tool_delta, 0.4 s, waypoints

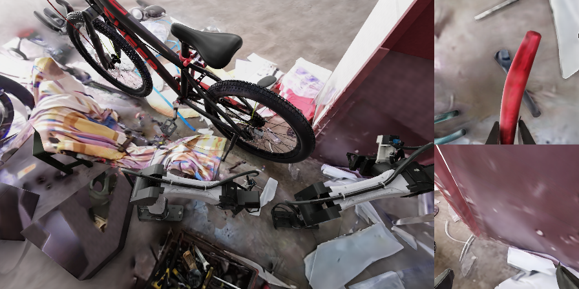R 535 607 312, 8 56 83, 100 -1 -9, 92. L 73 817 206, 17 95 25, 64 9 -76, 16. Camera 916, 0 86 51, 100 0 0

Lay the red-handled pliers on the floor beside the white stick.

R500500500500500500501 L589434573514506469484
